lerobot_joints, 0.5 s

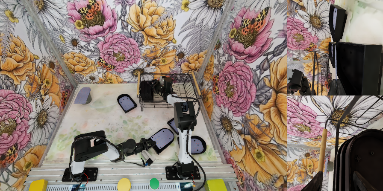R joints 7 127 91 20 -40 64, 592 -131 164, 66 71 -23, 4 -34 -94, 54. L joints -70 116 36 68 0 86, 158 -142 66, 32 -92 -21, -13 18 -98, 2. Camera -125 -78 890, 64 0 -77, -1 -100 -1
{"right_j1.pos": 6.7, "right_j2.pos": 126.9, "right_j3.pos": 90.7, "right_j4.pos": 19.8, "right_j5.pos": -39.7, "right_j6.pos": 64.4, "right_grip.pos": 58, "left_j1.pos": -70.2, "left_j2.pos": 116.2, "left_j3.pos": 36.2, "left_j4.pos": 68.2, "left_j5.pos": 0.4, "left_j6.pos": 86.5, "left_grip.pos": 2}

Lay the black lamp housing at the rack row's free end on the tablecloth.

{"right_j1.pos": 6.7, "right_j2.pos": 127.4, "right_j3.pos": 89.1, "right_j4.pos": 19.9, "right_j5.pos": -39.4, "right_j6.pos": 65.6, "right_grip.pos": 58, "left_j1.pos": -70.2, "left_j2.pos": 117.9, "left_j3.pos": 35.9, "left_j4.pos": 68.6, "left_j5.pos": 0.3, "left_j6.pos": 86.5, "left_grip.pos": 0}
